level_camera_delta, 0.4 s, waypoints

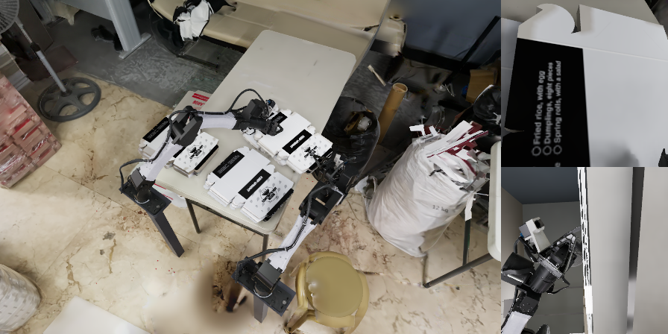R 273 1150 794, -61 4 79, 0 100 -5, 51. L 102 1138 986, 71 61 35, 63 -31 -72, 92. Camera 1178, -1 83 55, 100 1 0

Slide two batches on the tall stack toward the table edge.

R500498500501500499500 L500496501500500500500
